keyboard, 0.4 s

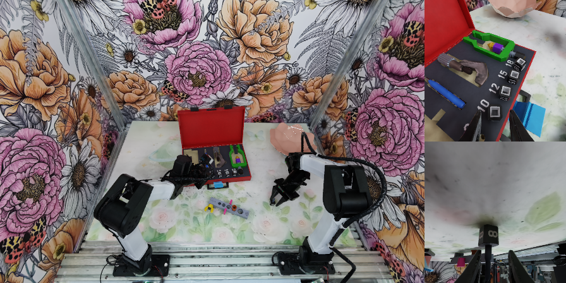R 284 838 376, -43 86 -27, 52 -2 -86, 32. L -8 795 490, 70 50 51, 59 -1 -81, 31. Camera 881, 1 76 65, 100 -1 0

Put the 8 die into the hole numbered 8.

R> x1 L> x1
